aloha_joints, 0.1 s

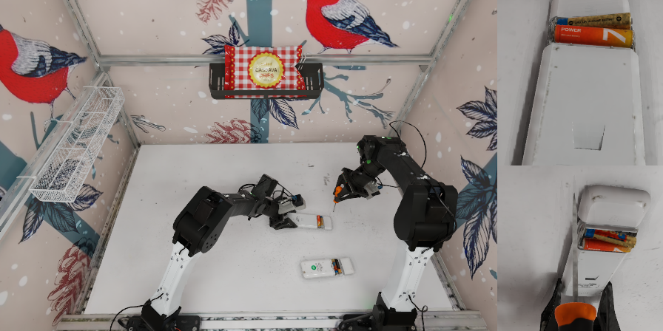R joints -1 117 101 -80 -27 83, 373 -239 124, -8 47 -88, -100 -8 5, 23. L joints -37 131 82 -3 42 40, 348 -99 15, -3 -80 -60, -100 4 0, 57. Camera -126 70 885, 64 -1 -77, -1 -100 0
[-0.650, 2.293, 1.430, -0.049, 0.725, 0.701, 0.61, -0.023, 2.050, 1.770, -1.391, -0.476, 1.449, 0.25]

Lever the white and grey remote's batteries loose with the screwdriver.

[-0.650, 2.294, 1.427, -0.053, 0.731, 0.685, 0.45, -0.037, 1.896, 1.656, -1.249, -0.393, 1.250, 0.13]
